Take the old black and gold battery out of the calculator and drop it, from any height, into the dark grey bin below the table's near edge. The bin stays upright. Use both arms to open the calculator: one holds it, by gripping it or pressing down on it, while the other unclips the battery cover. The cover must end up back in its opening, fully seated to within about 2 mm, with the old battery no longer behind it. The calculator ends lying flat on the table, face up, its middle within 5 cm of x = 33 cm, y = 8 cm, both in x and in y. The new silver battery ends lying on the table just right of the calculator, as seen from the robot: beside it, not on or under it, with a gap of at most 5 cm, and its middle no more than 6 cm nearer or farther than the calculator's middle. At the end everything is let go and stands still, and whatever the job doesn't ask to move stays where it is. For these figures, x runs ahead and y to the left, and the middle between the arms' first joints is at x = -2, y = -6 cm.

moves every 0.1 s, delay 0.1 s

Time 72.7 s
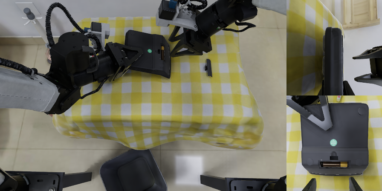C571 R518615324437577495501507600044 L498618323579533551538408500020

R494512498 L454617443463500533490
R495512498 L454617443463500533490
R497510499 L454617443463500533490
R499508500 L454617443463500533490
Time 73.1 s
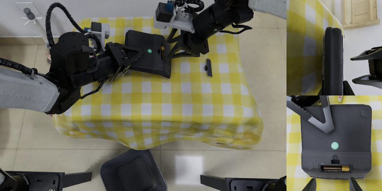C571 R517616323437577495501507600044 L498618323579533551538408500020

R500507500 L454617443463500533490
R501507499 L455617443463500533490
R501506499 L455617443463500533490
R501504499 L454617443463500533490
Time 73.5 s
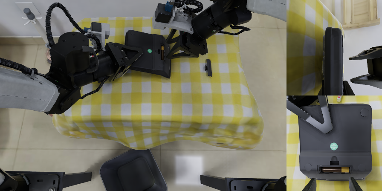C571 R517617324437577495501507600044 L498618323579533551538408500020

R501502499 L454617443463500533490
L454618443462500533490
L454617443463500533490
R500502500 L454617442463500533490
R499503500 L454617443463500533490
R496507500 L455617443463500533490
R495509501 L455617443463500533490
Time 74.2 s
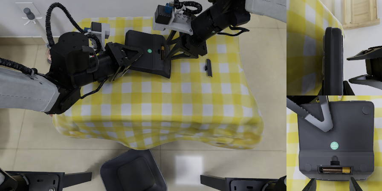C571 R516618323437577494501508600044 L498618323580533551538408500020

R495509502 L454617443463500533490
R496507503 L454617443462500533490
R498504504 L454617443463500533490
R499503503 L454617442463500533490
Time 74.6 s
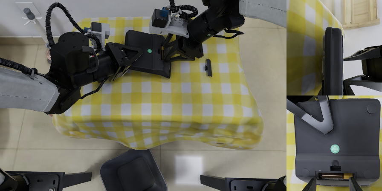C571 R515621323437577494501509600044 L498618323580533551538408500020

R500502503 L454617442463500533490
R500502502 L454617443463500533490
R500501502 L455616443463500533490
R500501502 L455616443463500533490
